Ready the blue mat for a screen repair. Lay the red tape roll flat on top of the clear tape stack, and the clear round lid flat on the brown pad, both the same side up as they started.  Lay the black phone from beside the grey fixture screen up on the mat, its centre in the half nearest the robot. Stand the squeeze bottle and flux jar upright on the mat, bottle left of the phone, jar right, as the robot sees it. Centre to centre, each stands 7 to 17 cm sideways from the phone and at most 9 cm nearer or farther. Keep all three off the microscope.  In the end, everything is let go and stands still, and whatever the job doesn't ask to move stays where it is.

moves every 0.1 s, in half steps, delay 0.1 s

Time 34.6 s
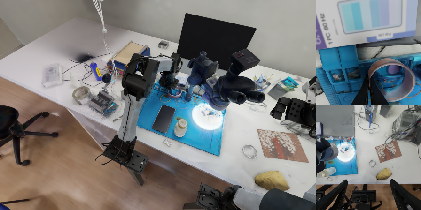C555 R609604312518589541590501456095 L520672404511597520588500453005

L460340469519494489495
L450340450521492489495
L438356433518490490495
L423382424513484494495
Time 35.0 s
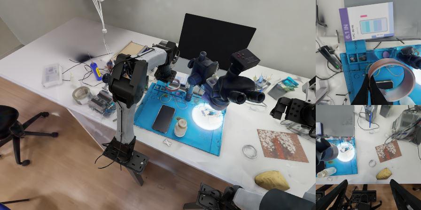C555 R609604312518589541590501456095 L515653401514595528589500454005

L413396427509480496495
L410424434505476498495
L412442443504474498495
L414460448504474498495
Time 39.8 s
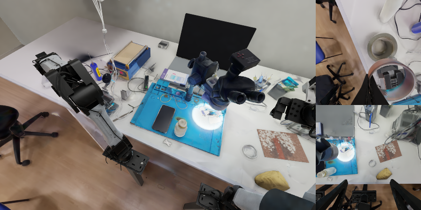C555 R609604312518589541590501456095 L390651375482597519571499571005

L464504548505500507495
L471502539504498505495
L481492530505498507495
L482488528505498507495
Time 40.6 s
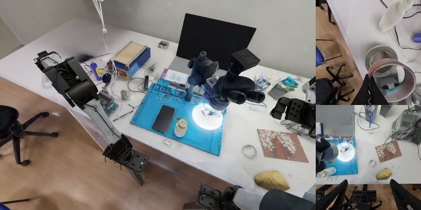C555 R609604312518589541590501456095 L384656383483597519571499571005

L484492524502500505495
L488490518
L490488513
L491486510
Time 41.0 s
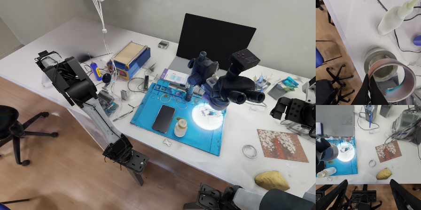C555 R609604312518589541590501456095 L383658385483597519571499570005

L491484510502498505495
L493484510502498505495
L495486509
L498492505
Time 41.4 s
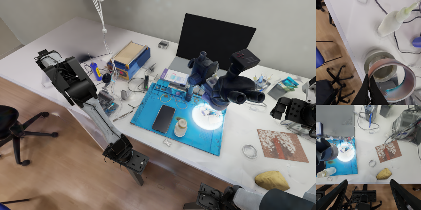C555 R609604312518589541590501456095 L382657386481596520571499571005

L499494503
L498496501
hold
hold
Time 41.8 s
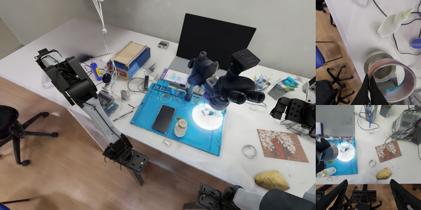C555 R609604312518589541590501456095 L382656386480596520570500571005

hold
L500508496496496500495
L500518491489492500495
L502528490486490502495
L504536489486492502495
L504536489487492501495
L501530488489494500495
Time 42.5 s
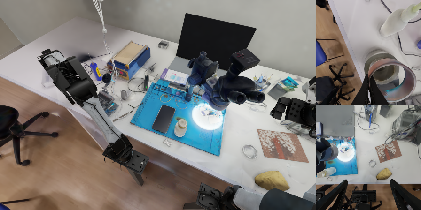C555 R609604312518589541590501456095 L382658386478597514568504573005

L501532488491494500495
L501536488493496499495
L503536492
L503538492
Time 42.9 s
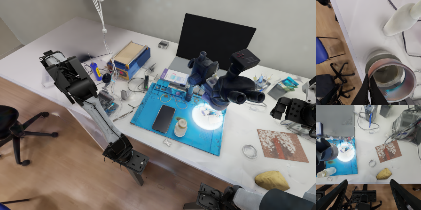C555 R609604312518589541590501456095 L382661385478597511566507575005

L504534494
L504528494
L503522497
L503518497
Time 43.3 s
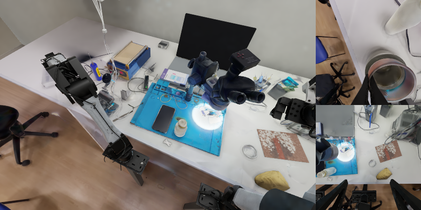C555 R609604312518589541590501456095 L382663385478597510566507575005

L503518497
L505516496
L503512497
L501504497
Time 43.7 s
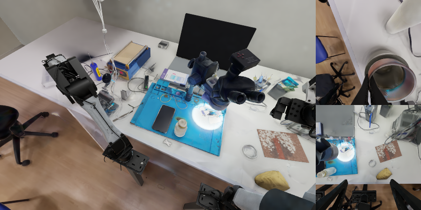C555 R609604312518589541590501456095 L382665385478597509566508575005

hold
hold
L500498500500500500525
L500498500500500500525
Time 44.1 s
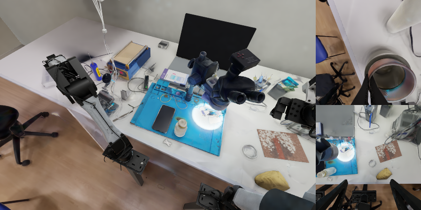C555 R609604312518589541590501456095 L383665385478597509566508575005

L500498500500500500519
hold
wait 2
L500474500
L500450500
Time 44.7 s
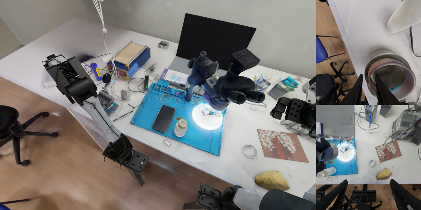C555 R609604312518589541590501456095 L383665384478597509566508575029

L499418512509502505507
L497396523517504510507
L500396539529508516517
L501392558540512522514
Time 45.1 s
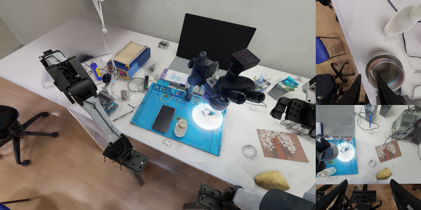C555 R609604312518589541590501456095 L382659386476597511566508575039

L496404571543516523524
L495428574538518523517
L494450566532518519509
L495464554526516515500
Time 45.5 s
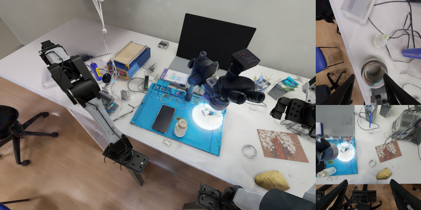C555 R609604312518589541590501456095 L381649394468591527569503572065

L496462541521514513500
L495460539521512513510
L496464537518512512510
L499468533516512511506
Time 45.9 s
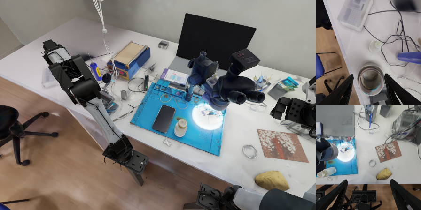C555 R609604312518589541590501456095 L380648399466588534572501570072

L499468533515512509500
L498470531513512510500
L498474531513512510500
L499476527512510508500
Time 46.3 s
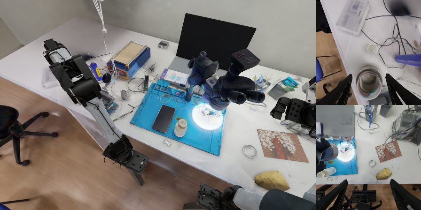C555 R609604312518589541590501456095 L380647402465586537574501568075

L499478522511508506500
L500482515509508505500
L501484513508508503500
L501484513508506503500
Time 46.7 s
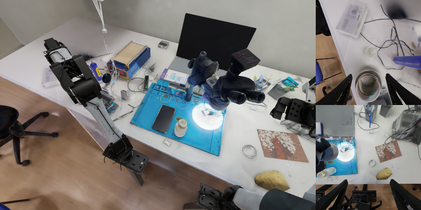C555 R609604312518589541590501456095 L380647404464585539575501567075

L501484513508506503500
L500484511505504502500
L501486506
L502486504
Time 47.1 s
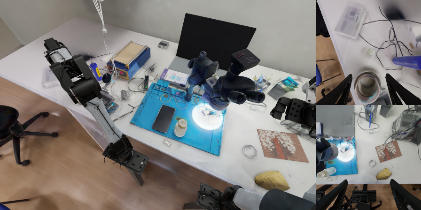C555 R609604312518589541590501456095 L380646405465584542576500565075

L499486503
L499486503
L499488503
L498488501
L498488501
L498488501
L498488501
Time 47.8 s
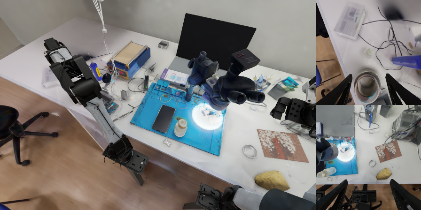C555 R609604312518589541590501456095 L380646405465584542576500565075

L500492500
L502496499
hold
L501504497
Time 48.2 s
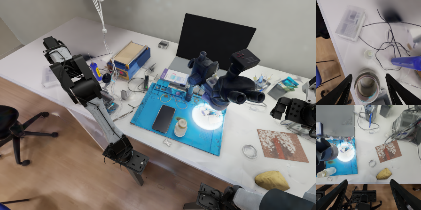C555 R609604312518589541590501456095 L380644406464583543576500564075

L501504497
L501504497
L501504497
L499504498
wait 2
L491520510
L483536521
L475554533
L467576545
